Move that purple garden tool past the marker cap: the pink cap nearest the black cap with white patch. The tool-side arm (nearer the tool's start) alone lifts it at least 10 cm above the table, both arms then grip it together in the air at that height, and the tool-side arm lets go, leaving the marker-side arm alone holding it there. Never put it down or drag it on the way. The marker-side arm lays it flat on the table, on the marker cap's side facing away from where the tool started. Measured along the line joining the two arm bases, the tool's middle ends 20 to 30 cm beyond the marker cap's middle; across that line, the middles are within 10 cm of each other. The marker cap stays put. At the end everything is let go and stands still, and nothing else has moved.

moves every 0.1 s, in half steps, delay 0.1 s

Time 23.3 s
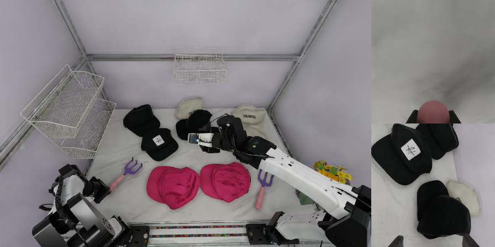C550 R516635347444557560510432573054 L408690307512597522418497557025

L516516491497498490490
L517518489497498490490
L518520487498498489490
L517516489496498488490
L517510489495498490490
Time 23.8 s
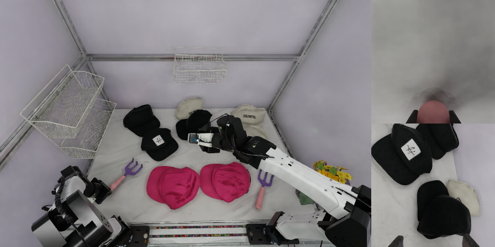C550 R516635347444557560510432573054 L408694307512597523418497557025

L518504492497500490490
L520502488497500490490
L520502486495500490490
L520502486495500490490
L520502486495500490490
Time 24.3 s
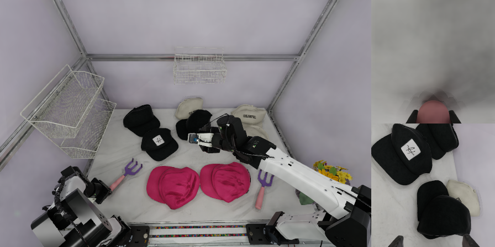C550 R516635347444557560510432573054 L408694307512597523418497557025

L518502487495500490490
L514502491497500492490
L508500495
hold
hold
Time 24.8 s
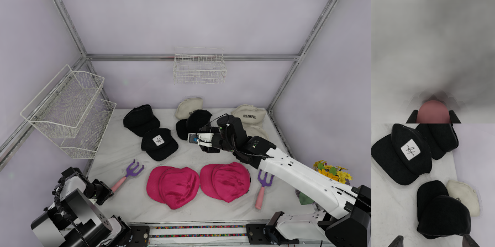C550 R516635347444557560510432573054 L410694305516596521418501557025

hold
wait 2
L497500501502500501514
L497500501502500501512
L497500501502500501510
hold
